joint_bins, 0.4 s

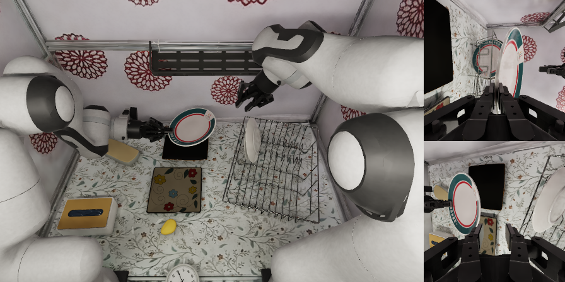R joints 10 -8 -5 -128 34 123 -60, 517 -172 325, 8 50 -86, 4 -87 -49, 32. L joints 3 26 2 -125 -85 98 17, 529 112 177, 7 -98 -17, 0 -17 99, 5. Camera -130 -54 903, 64 0 -77, -1 -100 0

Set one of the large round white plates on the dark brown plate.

122 117 139 109 89 161 164 96 122 141 133 148 145 148 117 0
